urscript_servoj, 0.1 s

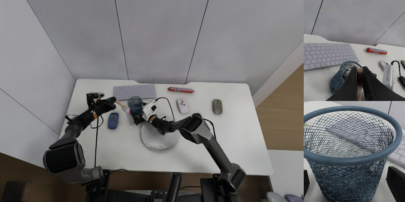R joints 46 145 -78 2 -45 -3, 407 136 37, 66 68 -32, 72 -69 -1, 96. L joints 19 82 -32 75 -51 -78, 363 249 229, 77 -53 -35, -31 -80 52, 5. Camera -109 46 1029, 50 1 -86, 2 -100 0
servoj([0.7997, 2.5258, -1.3624, 0.0400, -0.7884, -0.0608]) # right
rq_move(9) # right
servoj([0.3400, 1.4351, -0.5633, 1.3154, -0.8861, -1.3596]) # left
rq_move(241) # left

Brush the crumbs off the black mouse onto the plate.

servoj([0.7949, 2.4129, -1.1622, 0.0416, -0.9112, -0.0611]) # right
rq_move(7) # right
servoj([0.3647, 1.4134, -0.5532, 1.4849, -1.0017, -1.3926]) # left
rq_move(255) # left
